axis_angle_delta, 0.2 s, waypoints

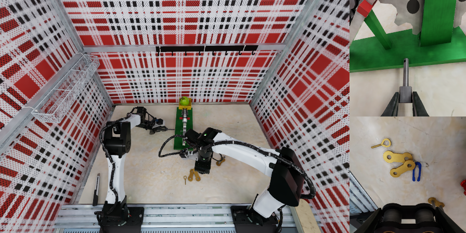R 201 -82 116, -5 -5 -100, 96 -27 -3, 71. L 474 128 48, 6 -87 -48, -97 7 -25, 18. Camera -50 52 806, 64 0 -77, -1 -100 -1

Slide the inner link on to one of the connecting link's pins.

right position: 1.2 -3.7 0.5; rotation: 0.13 -0.18 -0.98 14.9; gripper: 5.6
left position: 0.0 0.0 0.0; gripper: 0.3
